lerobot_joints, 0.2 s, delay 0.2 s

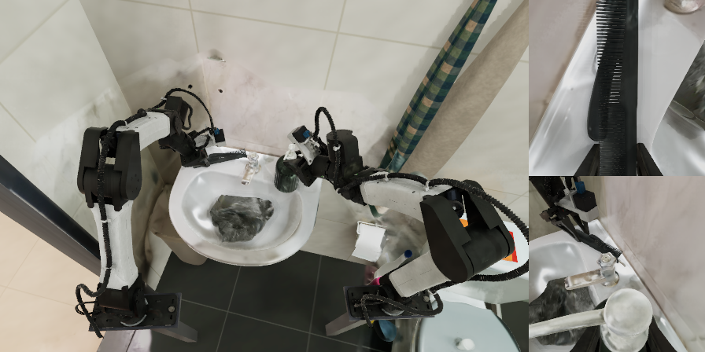R joints 24 88 41 15 -21 -12, 356 -88 130, 57 65 -50, 74 -67 -1, 33. L joints -10 128 91 -43 23 66, 440 168 15, 10 -42 -90, -98 -21 -1, 31. Camera -126 10 855, 51 -3 -86, -4 -100 1
{"right_j1.pos": 23.6, "right_j2.pos": 88.3, "right_j3.pos": 40.6, "right_j4.pos": 15.2, "right_j5.pos": -21.3, "right_j6.pos": -12.3, "right_grip.pos": 36, "left_j1.pos": -9.7, "left_j2.pos": 128.0, "left_j3.pos": 91.4, "left_j4.pos": -42.7, "left_j5.pos": 23.1, "left_j6.pos": 65.8, "left_grip.pos": 33}

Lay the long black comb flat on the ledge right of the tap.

{"right_j1.pos": 23.4, "right_j2.pos": 76.0, "right_j3.pos": 47.2, "right_j4.pos": -5.6, "right_j5.pos": -26.5, "right_j6.pos": -15.9, "right_grip.pos": 0, "left_j1.pos": -9.3, "left_j2.pos": 122.6, "left_j3.pos": 98.6, "left_j4.pos": -53.5, "left_j5.pos": 23.0, "left_j6.pos": 68.2, "left_grip.pos": 0}
